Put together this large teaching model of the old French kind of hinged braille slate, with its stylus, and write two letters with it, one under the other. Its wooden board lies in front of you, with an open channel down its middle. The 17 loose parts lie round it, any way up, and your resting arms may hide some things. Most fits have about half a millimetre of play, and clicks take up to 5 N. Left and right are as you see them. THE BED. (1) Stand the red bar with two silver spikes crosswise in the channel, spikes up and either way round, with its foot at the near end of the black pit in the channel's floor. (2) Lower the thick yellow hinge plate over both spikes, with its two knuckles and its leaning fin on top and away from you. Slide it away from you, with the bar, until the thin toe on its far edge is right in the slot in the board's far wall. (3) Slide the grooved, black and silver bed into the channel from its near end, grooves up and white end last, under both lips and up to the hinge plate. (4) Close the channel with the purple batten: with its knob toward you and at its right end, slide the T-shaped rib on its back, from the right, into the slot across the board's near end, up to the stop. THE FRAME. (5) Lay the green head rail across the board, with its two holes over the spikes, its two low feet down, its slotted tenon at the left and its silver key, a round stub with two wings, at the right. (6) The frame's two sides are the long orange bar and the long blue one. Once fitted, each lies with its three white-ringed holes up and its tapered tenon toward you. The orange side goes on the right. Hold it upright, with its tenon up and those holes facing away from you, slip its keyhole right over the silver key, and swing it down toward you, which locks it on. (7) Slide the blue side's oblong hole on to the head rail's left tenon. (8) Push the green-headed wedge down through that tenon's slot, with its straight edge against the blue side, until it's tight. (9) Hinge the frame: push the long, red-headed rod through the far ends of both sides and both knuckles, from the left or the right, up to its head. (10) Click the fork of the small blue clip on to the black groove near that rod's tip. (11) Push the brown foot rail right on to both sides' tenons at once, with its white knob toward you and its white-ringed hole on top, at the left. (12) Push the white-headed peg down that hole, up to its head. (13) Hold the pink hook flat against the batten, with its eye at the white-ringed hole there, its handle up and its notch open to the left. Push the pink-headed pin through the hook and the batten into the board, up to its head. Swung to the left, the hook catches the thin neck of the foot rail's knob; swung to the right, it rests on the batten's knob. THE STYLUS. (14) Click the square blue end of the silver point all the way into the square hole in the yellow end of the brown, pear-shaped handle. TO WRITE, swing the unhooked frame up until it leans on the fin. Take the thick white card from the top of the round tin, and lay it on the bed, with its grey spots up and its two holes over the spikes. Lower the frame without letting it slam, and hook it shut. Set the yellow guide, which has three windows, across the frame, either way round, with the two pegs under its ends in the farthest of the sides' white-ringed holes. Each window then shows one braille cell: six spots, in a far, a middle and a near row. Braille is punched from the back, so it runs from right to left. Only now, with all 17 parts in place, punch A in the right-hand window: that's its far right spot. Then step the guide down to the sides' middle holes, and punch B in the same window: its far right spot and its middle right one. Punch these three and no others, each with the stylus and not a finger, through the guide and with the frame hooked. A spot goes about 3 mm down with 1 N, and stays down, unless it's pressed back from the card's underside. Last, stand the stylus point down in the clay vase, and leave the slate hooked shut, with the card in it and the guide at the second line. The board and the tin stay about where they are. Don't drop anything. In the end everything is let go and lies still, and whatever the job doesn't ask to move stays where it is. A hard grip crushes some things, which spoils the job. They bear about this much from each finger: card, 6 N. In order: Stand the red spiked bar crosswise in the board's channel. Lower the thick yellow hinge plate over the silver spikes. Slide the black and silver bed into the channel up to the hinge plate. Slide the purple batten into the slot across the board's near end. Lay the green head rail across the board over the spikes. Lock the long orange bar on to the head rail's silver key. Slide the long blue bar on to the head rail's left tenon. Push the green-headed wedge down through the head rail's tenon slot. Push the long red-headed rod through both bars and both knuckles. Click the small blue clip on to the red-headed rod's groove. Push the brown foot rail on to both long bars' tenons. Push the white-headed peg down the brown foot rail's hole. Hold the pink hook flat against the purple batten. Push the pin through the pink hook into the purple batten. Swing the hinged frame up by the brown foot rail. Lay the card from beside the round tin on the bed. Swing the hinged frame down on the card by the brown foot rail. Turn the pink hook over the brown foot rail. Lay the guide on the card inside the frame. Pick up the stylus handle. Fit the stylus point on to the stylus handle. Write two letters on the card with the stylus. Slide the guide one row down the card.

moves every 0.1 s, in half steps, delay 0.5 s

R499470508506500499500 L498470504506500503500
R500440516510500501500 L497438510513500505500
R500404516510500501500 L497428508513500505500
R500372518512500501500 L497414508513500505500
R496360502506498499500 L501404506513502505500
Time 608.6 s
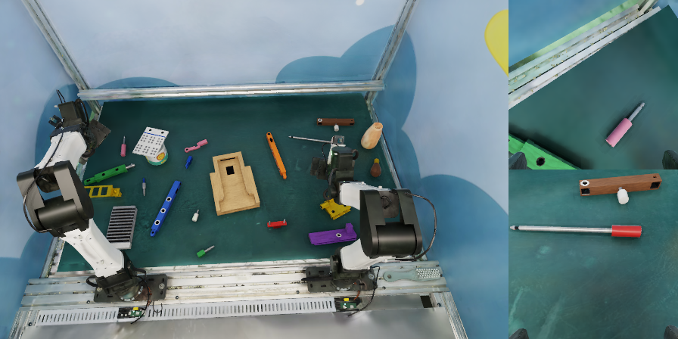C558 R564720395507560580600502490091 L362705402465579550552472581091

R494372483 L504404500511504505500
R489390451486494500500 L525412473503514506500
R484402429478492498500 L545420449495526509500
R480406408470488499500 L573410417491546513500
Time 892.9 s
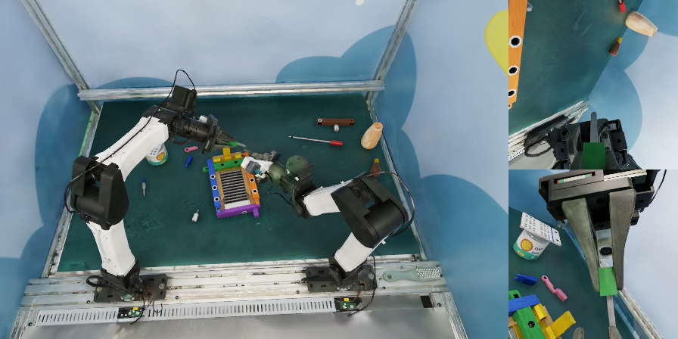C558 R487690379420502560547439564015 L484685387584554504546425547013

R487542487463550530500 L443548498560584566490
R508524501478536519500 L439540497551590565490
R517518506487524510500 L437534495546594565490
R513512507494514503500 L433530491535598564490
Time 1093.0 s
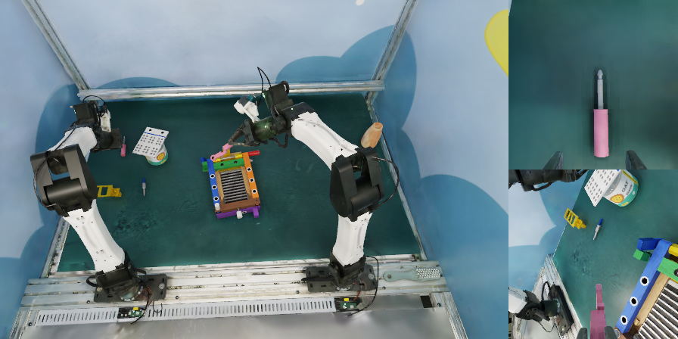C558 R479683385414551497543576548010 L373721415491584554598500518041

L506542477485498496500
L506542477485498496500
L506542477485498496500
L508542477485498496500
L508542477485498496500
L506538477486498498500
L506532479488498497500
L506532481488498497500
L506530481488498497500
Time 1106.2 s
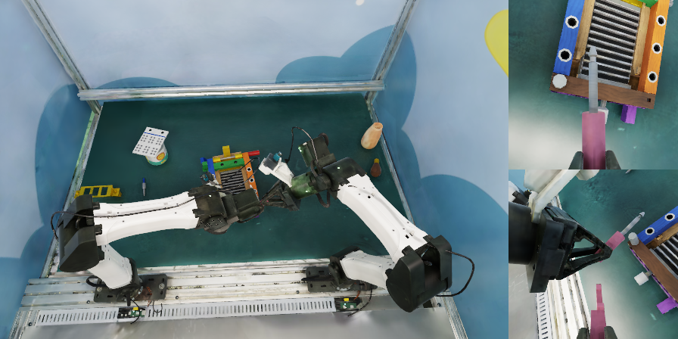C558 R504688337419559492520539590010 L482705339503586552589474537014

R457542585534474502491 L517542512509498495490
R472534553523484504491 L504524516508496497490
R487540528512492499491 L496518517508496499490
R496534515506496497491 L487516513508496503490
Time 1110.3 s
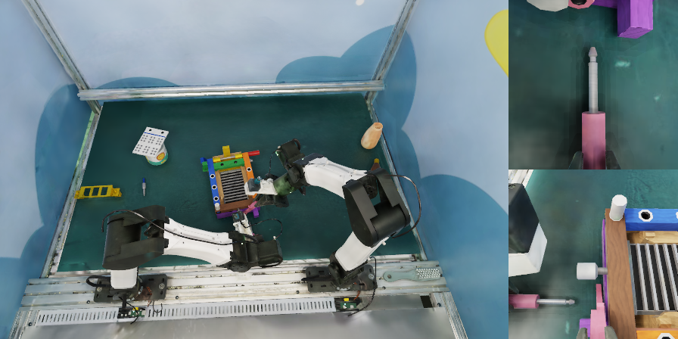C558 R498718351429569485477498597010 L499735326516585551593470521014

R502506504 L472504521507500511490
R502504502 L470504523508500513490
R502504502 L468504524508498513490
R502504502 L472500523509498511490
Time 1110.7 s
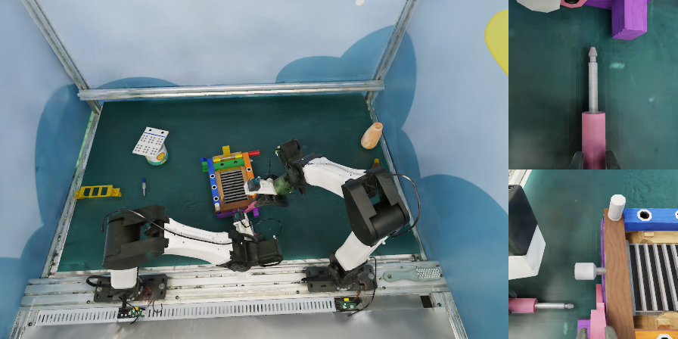C558 R497718351429569485477498597010 L500735327517584551592468521014

R502504502 L472500521509498511490
R502504502 L474500519507498511490
L476498517507498511490
L478498517507498509490
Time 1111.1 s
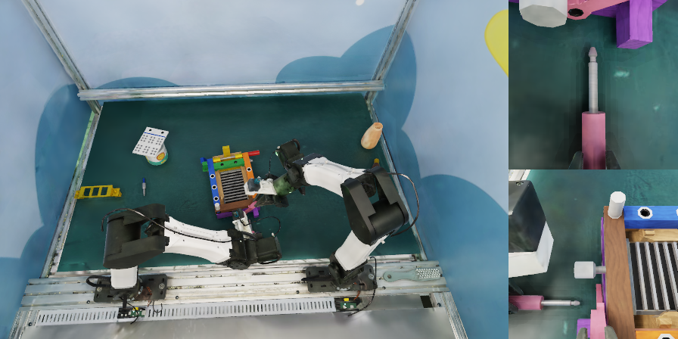C558 R498719351429569485478498597010 L499735329516584552593469521014

R498496500 L479498514507498509490
R498496500 L479498514507498509490
R498496500 L477498515507498509490
R498496498 L479498514507498509490
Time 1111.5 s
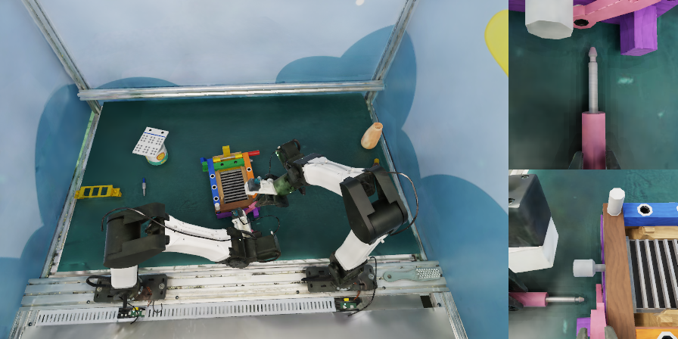C558 R498720351429569485478499598010 L498736330515584552593470521014

R498496498 L479498514507498509490
R498496500 L479498514507498509490
R498496500 L477498515507496509490
R498496500 L477498515507496509490
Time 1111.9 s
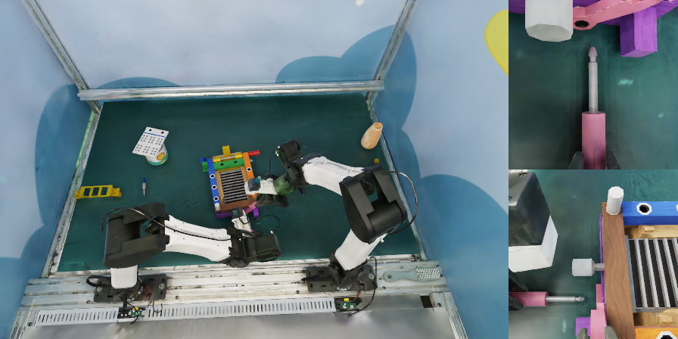C558 R498720352430569485478500598010 L498735330515584552593470520014

L479498512507498509490
R498496498 L481500510505498508490
L481500508505498508490
L481500508505498508490
L481500508505498508490
L483500508505498508490
L483500508505498508490
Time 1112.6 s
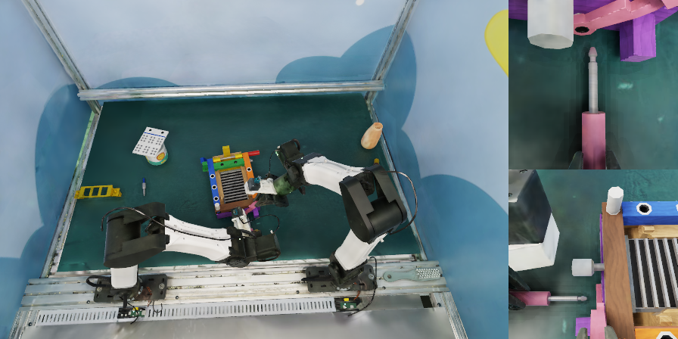C558 R498720352430569484478500598010 L498735331515583553593471520014

L483498508505498508490
L483500508505498508490
L483500508503498508490
L483500508503498508490
L483500508503498508490
L483500506505498508490
L483500506503498508490
L485500506503498506490
L487500506503498506490
L487500506503498506490
L487498506503498506490
R500500500 L492500501502500504490
R498502498 L498500498502500502490
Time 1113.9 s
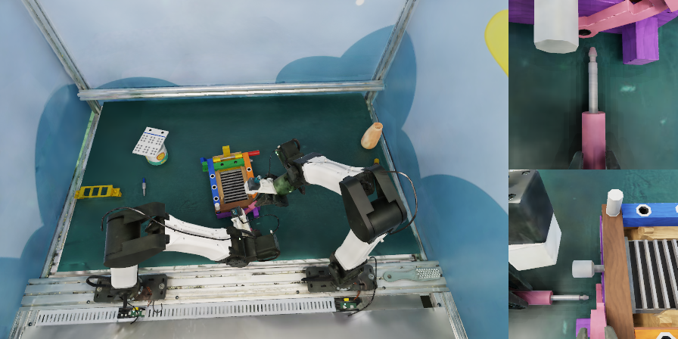C558 R498719352429569484478500598010 L497735331514583554594471520014

L502500498502500500490
R498504498 L498500500502500502490
R498504498 L492500503504498504490
R498504498 L490500503505498506490
R498504498 L491500505505498506490
R498504498 L490500503505498506490
R498504498 L490502503505498506490
R500504498 L490502503505498506490
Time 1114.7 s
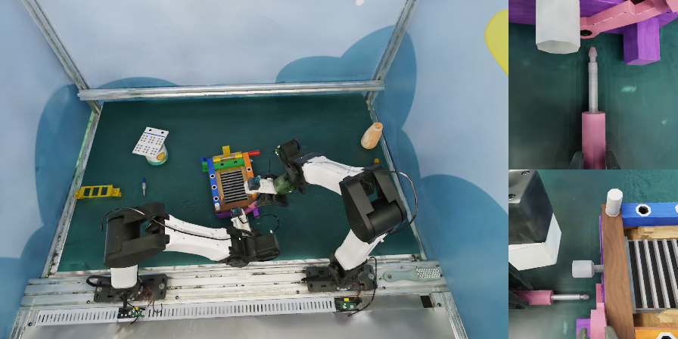C558 R498719352429569484479501598010 L497735331514583554594472520014

R500504498 L490502501503498506490
R500504498 L492500501
R500504498 L492500501
R500504498 L492500501
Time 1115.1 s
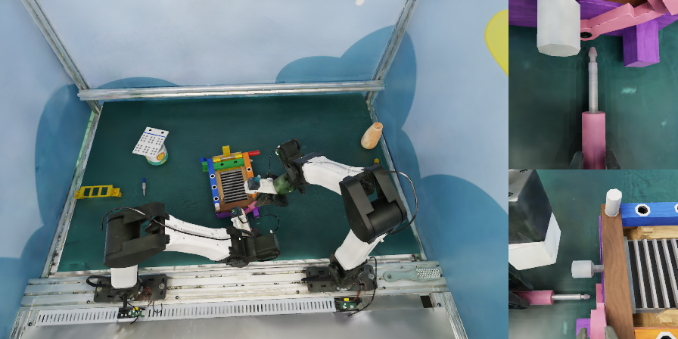C558 R498719352429569484479501598010 L497735331513583554594472520014

R502504500 L494500501
R502504500 L494500501
R502504500 L494500501
R502504500 L494500501
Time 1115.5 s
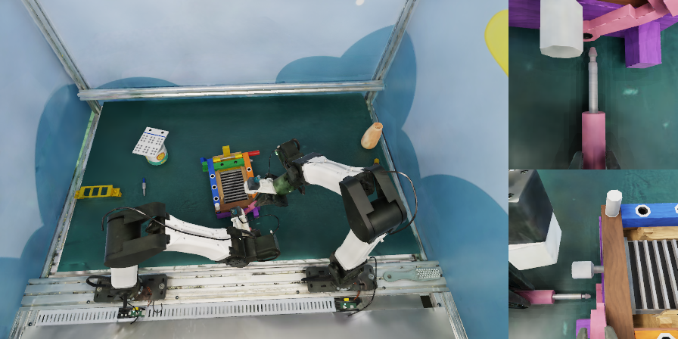C558 R497719352429569484479501598010 L497735331513583555594472520014

R502504500 L494500501
R502504498 L496500500
R502504500
R502504500
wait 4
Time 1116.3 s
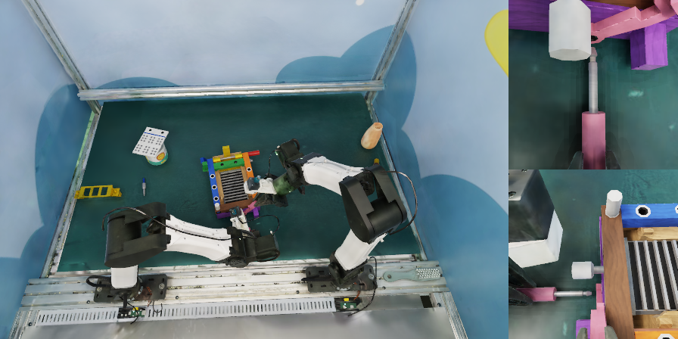C558 R497719352429569484479501598010 L496736332511583555594474521014

hold
hold
L500498502
L500498504
L500498502498500498490
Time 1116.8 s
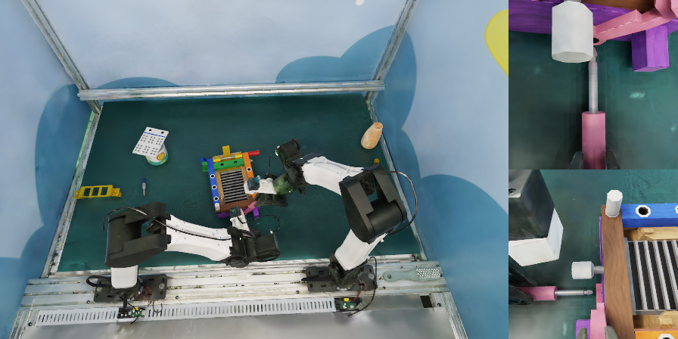C558 R497719352429569484479501598010 L495736332510582556594474521014

R502502500
hold
hold
hold
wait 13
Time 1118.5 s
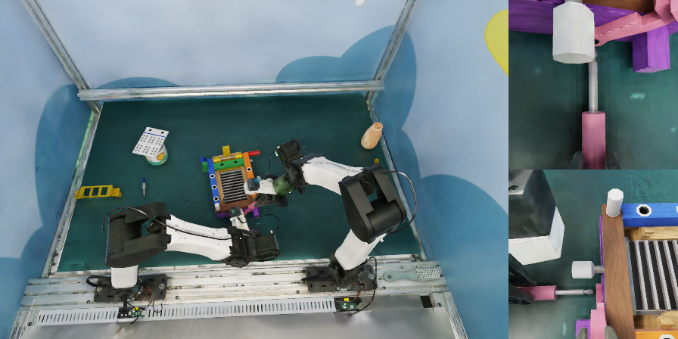C558 R497720352429569484478500598010 L495736332510583555594474521014

hold
hold
L500498500
R502500500 L502498498
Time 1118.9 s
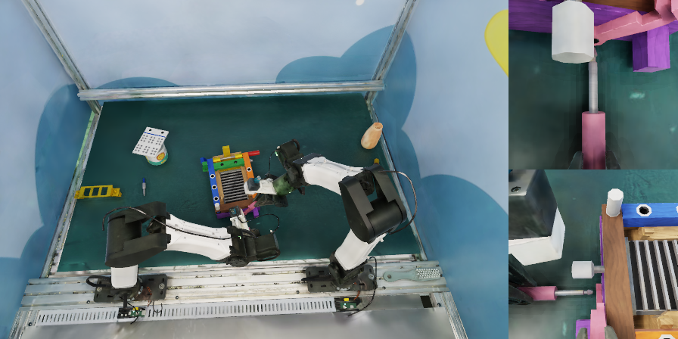C558 R497720352429569484478500598010 L495736332510583555594474522014

hold
R502500502 L502498498504502502490
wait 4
L498498504
L497498506502498500490
L497500508
L495500511
L495500511
L493500513
L491500513
L491500511
L491500509
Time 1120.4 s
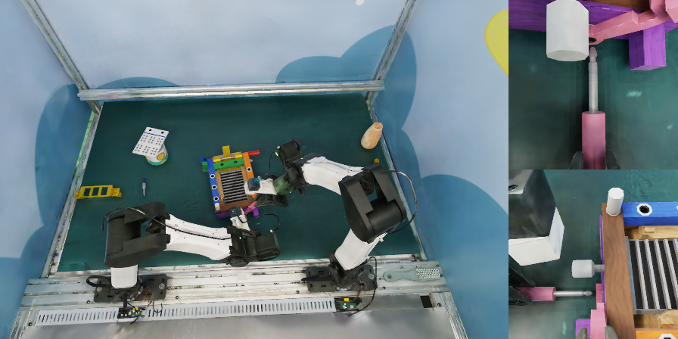C558 R498720352429569484478500598010 L496735332511583555594473521014

L491502507
L491502507
L491502507
L493500507
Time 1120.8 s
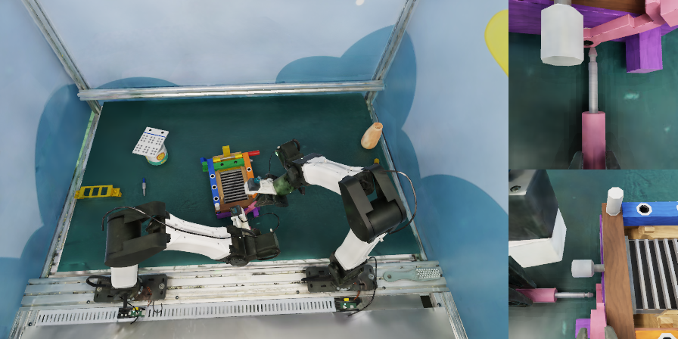C558 R498720352429569484478500598010 L496735332512583555594473521014

L493500509
L493500507
L494500505
L494500505
L494502505
L494500505
L494502505
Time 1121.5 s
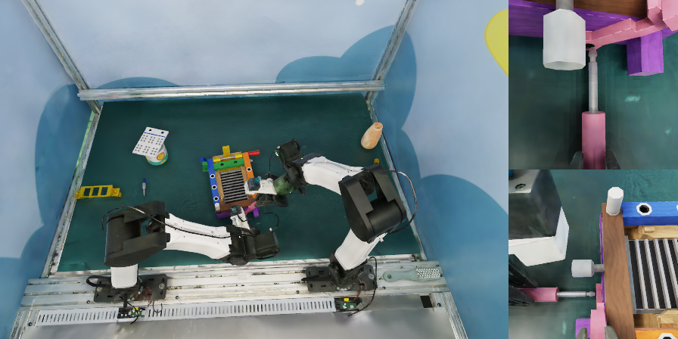C558 R498720352429569484478500598010 L496735333512583555594473521014

L494502505
L494500505
L494502505
L494502505
L494502505
L494502505
L494502505
L494500505
L496500502
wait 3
L498500502
L496500502
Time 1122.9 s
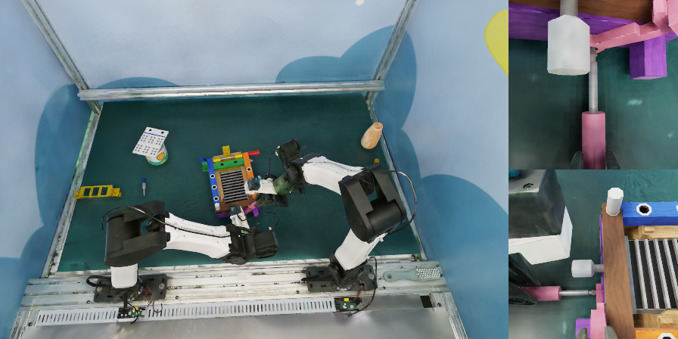C558 R498720352429569484478500598010 L495735333511583555594473521014

L497500506
L497498508
L499498510
L499498508
L499500506
L499500506
L498500504
hold
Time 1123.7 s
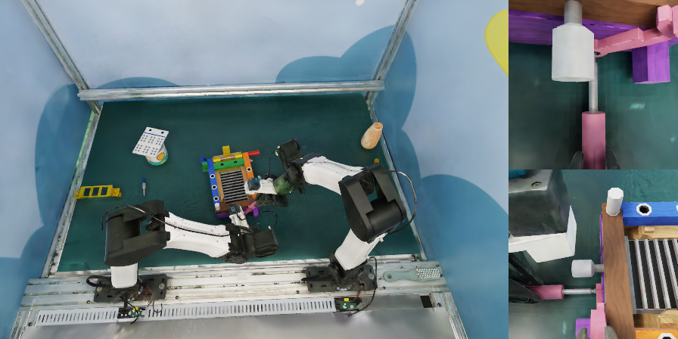C558 R498720352429569484478500598010 L495735334511583555594473521014

hold
hold
hold
L498498502
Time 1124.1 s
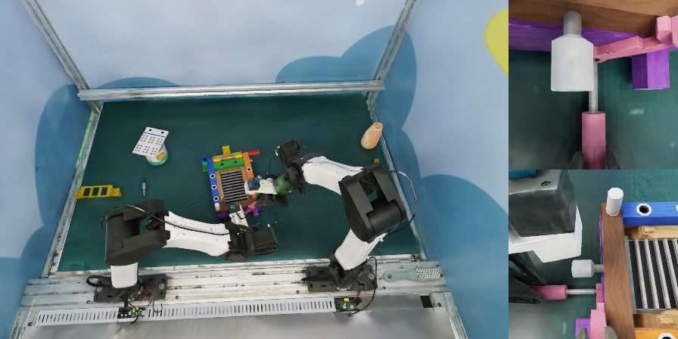C558 R498720352429569484478500598010 L495735335511583555594473521014

L499500506
L497500510
L496500517
L496500517
L494500521
L495500525
L495500525
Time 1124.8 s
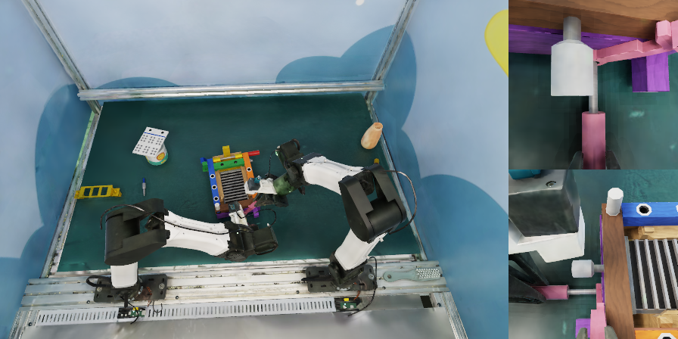C558 R498720352429569484478500598010 L495735336511583555594473521014

L494502521
L494502521
L494502521
L494502521
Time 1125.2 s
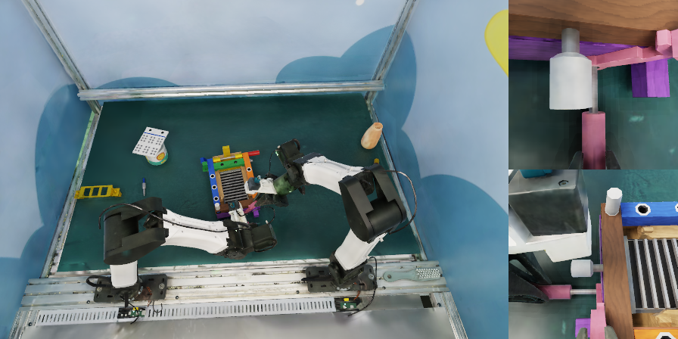C558 R498720352429569484479500598010 L494735337512583555594473521014

L494502521
L494502519
L494502515
L495502513
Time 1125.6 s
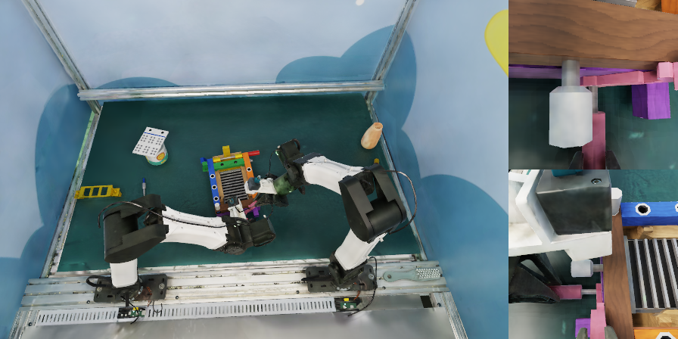C558 R498720352429569484479500598010 L494735340512583555594473521014

L495500511
L497500508
L496502504
hold
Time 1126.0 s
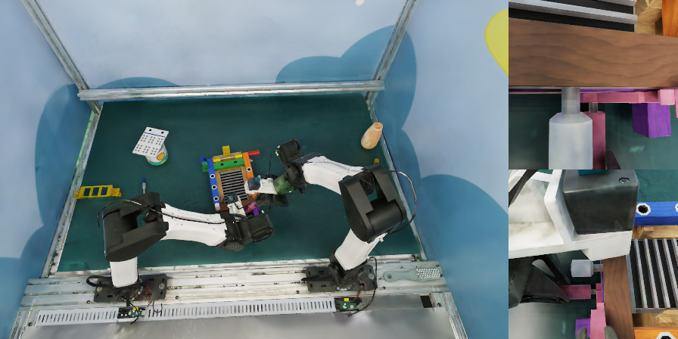C558 R498720352429569484479501598010 L493735342512583555594473521014

hold
hold
hold
hold
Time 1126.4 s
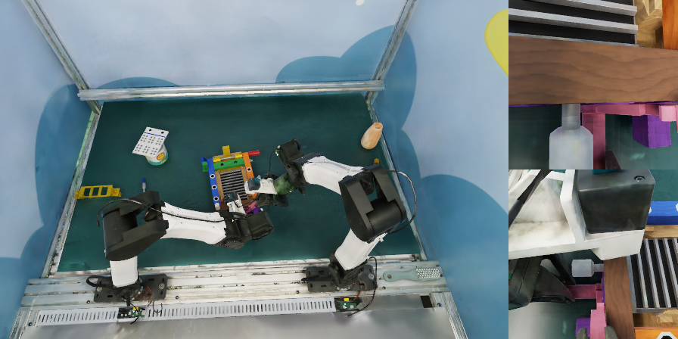C558 R498720352429569484479501598010 L493735344512583555594473521014

hold
R502502500500500498514 L502500500500500500514
R502504502502500498509 L506500497500502498509
R502504502502500498506 L506500495500502498506
R502504502 L508500495
R506494503504502500500 L509494493
R509482505506500499500 L509490491
R517474506 L515476486502502496500
R523466509 L520462484501502494500
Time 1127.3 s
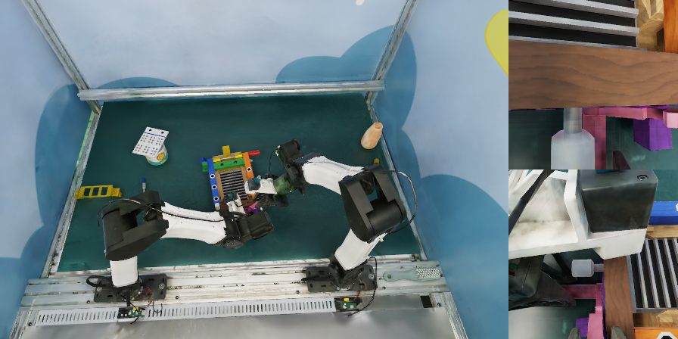C558 R498720352429569484479501598019 L493735344511583555594473521023

R536456516504508498500 L523454475
R542452515503514494500 L529450471502502496500
R559448520496534482500 L529452469508500503500
R569448524493552471500 L523456471513498511500
R586446533488574463500 L502464482529490527500
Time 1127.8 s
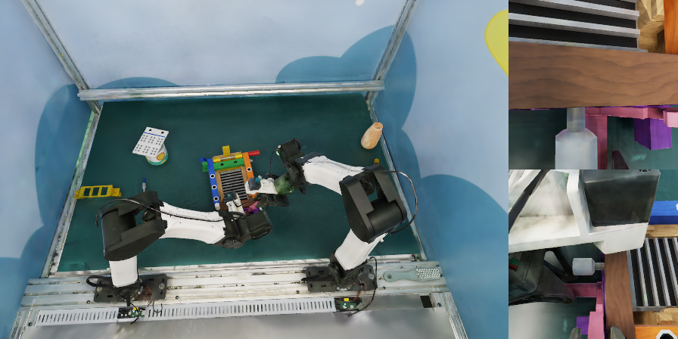C558 R499719352429569484478500598019 L492734344511583555594473521023

R597446538483592460500 L481474494541482542500
R609442538484604462500 L462486502552480551500
R613440538484612464500 L449490510559482556500
R612438534489610469500 L455484511553488544513
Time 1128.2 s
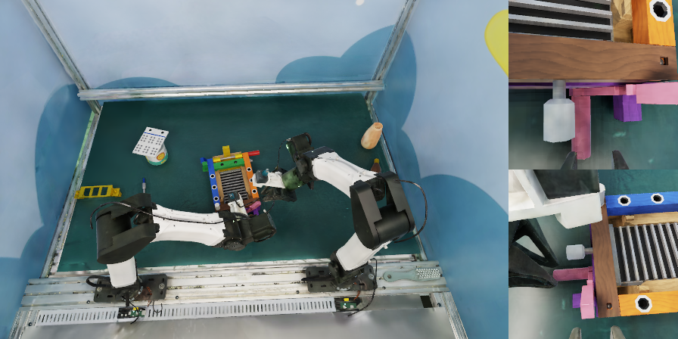C558 R505713355431572491488500599019 L495728340512582556594473519023

R610438528493606475500 L471478509546494533513
R591448520496588480500 L480482504531498523507
R572458514498570486500 L484492500520500518500
R547476511499546490500 L490500497511500513500
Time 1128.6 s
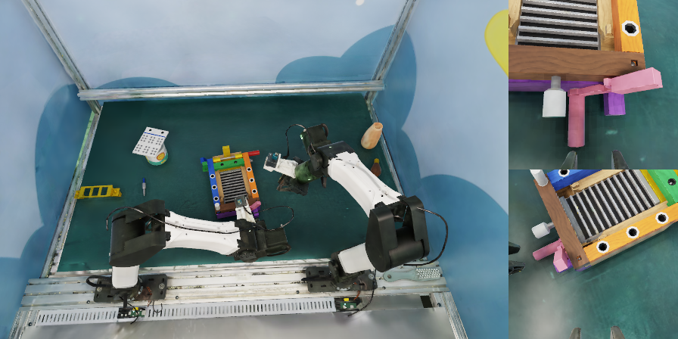C558 R518704361445583512529505596019 L495724339497571571597484520023

R531490509499530494500 L495504494507502511500
R519492510502518496500 L497508492505502511500
R513488511504512498500 L497510492505502509500
R511488511506508497500 L499510492503502510500
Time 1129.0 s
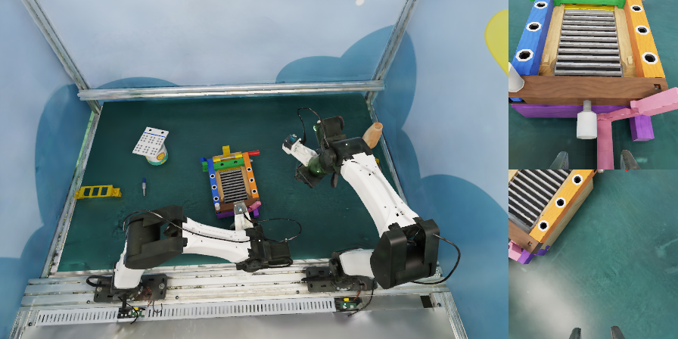C558 R532696366465589530568502573019 L490722341484555582597495522034

R511488511506508497500 L499510490503502510500
R511488513506508497500 L499510490503502510500
R510488513506508497500 L499510490503502510500
R509488511506506497500 L499510492503502510500
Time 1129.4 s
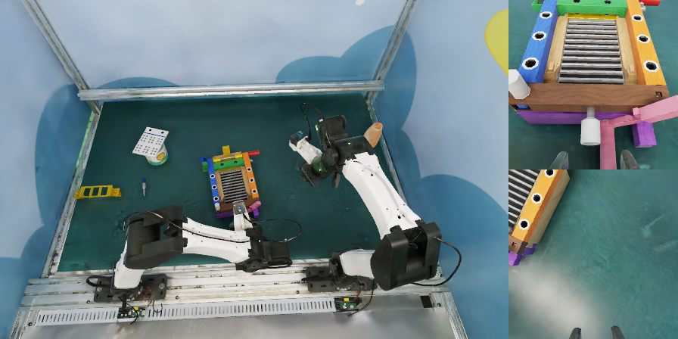C558 R535696366471591531577503564019 L489721341483553583597495523034

R509486511506506497500 L499510492503502510500
R509486511506506497500 L501508492503502508500
R510486513508506497500 L501504494503502506500
R508486513508506499500 L501502494503502506500
R508486513508506499500 L502504496503502506500
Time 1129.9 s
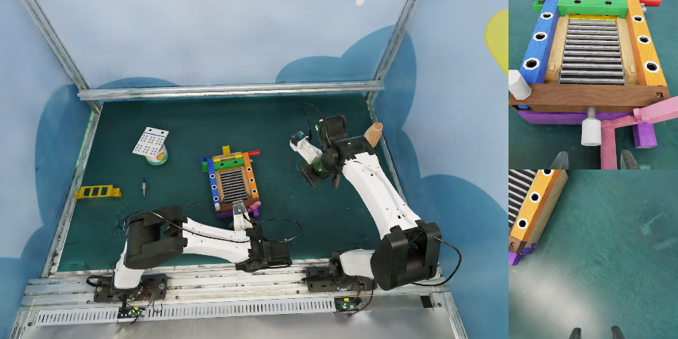C558 R536696365472591531578503563019 L489721341483552583597495523034

R508486513508506499500 L502504496503502506500
R508486513508506499500 L502504496
R508486513508506499500 L501504494
R508486513508504499500 L501504494
R503486512508504499500 L502504496
R501486510506502499500 L502502498
R499488508
R499490506
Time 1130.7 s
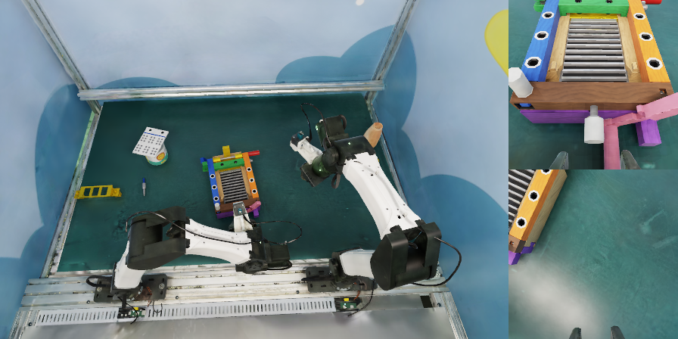C558 R536696365473591531578502562019 L489722341482552584597497522034

R498492504
R498494504 L504500498
R498494504 L504498498
R498494504 L504498498
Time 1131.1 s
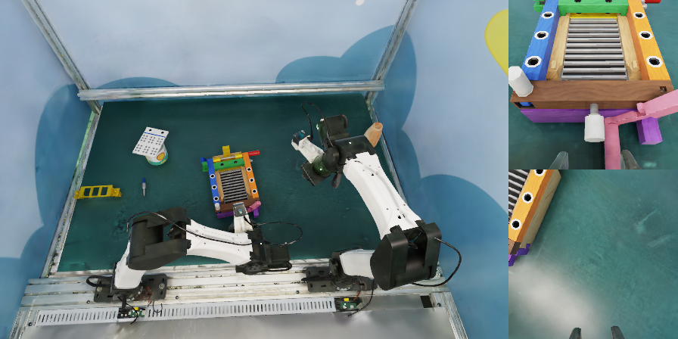C558 R537696366474591532579501561019 L489722341482551584598498522034

R498494504
R498494504
R498494504 L498500504
R498494504 L497502510
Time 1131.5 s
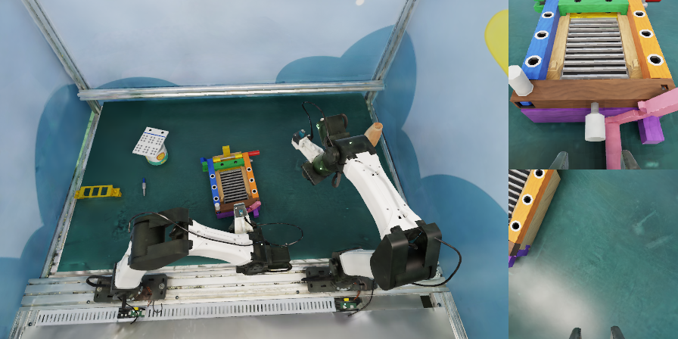C558 R537695366474591533579501561019 L489723340482551584598499522034

R498496502 L494508519
R498496502 L495512525500498498500
R498496502 L489516529
R498496502 L489514529
R498496502 L491514523
R498496502 L492514519
R498496502 L492514519
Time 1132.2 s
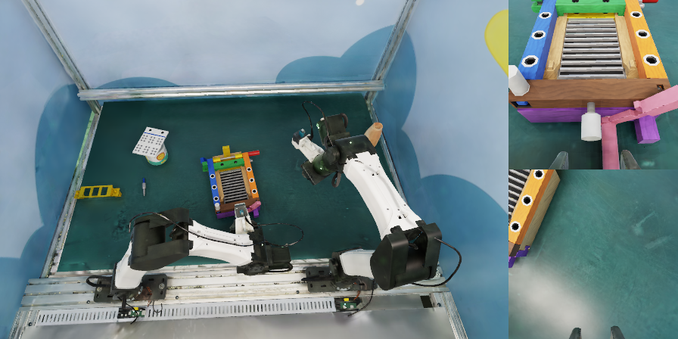C558 R537695367474591533579501561019 L489723341482550585598498521034

R498496502 L492512519
L492510519
L494510517
L493508513
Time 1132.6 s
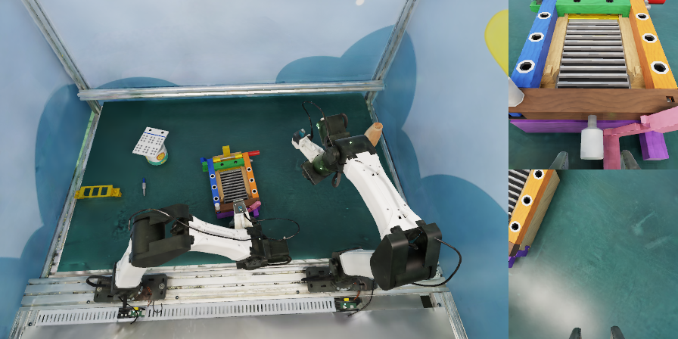C558 R537695367474591533579501561019 L488724344482551584597497523034

L493508509
L491506507
L491506507
L491506507
